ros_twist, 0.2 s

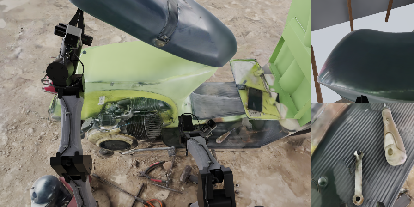R 340 -281 36, 36 -60 -71, -84 -54 3, 31. L 458 172 627, 50 -35 79, -1 -91 -41, 0. Camera -108 -12 965, 58 -4 -82, -2 -100 3

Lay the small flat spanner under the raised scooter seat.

right_twist: {linear: {x: 0.028, y: -0.036, z: -0.052}, angular: {x: -0.07, y: -0.07, z: 0.01}}
right_gripper: {position: 0.030}
left_twist: {linear: {x: 0.000, y: 0.000, z: 0.000}, angular: {x: -0.01, y: 0.00, z: 0.01}}
left_gripper: {position: 0.000}
